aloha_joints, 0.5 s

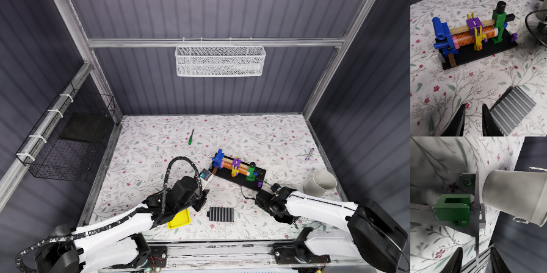R joints 42 73 27 -64 50 24, 155 -334 66, 34 -71 -61, 30 -54 79, 36. L joints -54 59 32 -10 -6 -5, 207 56 134, 55 -56 -61, -72 -70 -1, 21. Camera -123 62 872, 63 -1 -78, -2 -100 0
[-0.935, 1.038, 0.555, -0.172, -0.109, -0.081, 0.22, 0.726, 1.268, 0.476, -1.125, 0.867, 0.415, 0.38]

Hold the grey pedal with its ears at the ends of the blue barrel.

[-0.935, 1.038, 0.555, -0.172, -0.109, -0.081, 0.22, 0.621, 1.237, 0.418, -0.965, 0.898, 0.246, 0.37]
